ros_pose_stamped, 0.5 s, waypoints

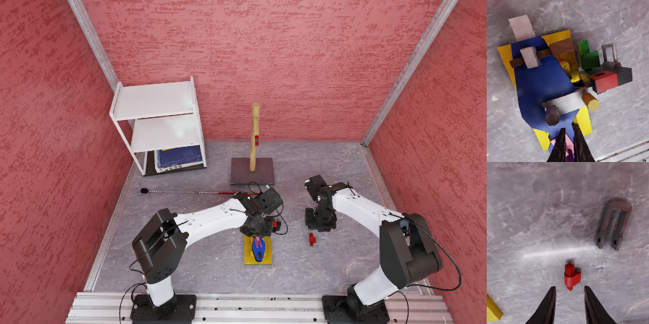R 252 -213 58, -1 0 -100, -14 -99 0, 29. L 224 -7 94, 14 -21 -97, -23 -96 18, 9. Camera -116 57 901, 63 0 -77, 1 -100 1
right_pose: {position: {x: 0.2525, y: -0.2132, z: 0.0580}, orientation: {x: -0.998, y: 0.069, z: 0.004, w: 0.002}}
right_gripper: {position: 0.0293}
left_pose: {position: {x: 0.2239, y: -0.0066, z: 0.0945}, orientation: {x: 0.986, y: -0.110, z: 0.081, w: 0.099}}
left_gripper: {position: 0.0085}

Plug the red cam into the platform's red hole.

right_pose: {position: {x: 0.2485, y: -0.2133, z: 0.0197}, orientation: {x: -0.998, y: 0.066, z: 0.002, w: 0.002}}
right_gripper: {position: 0.0306}
left_pose: {position: {x: 0.2240, y: -0.0066, z: 0.0945}, orientation: {x: 0.986, y: -0.110, z: 0.080, w: 0.099}}
left_gripper: {position: 0.0078}
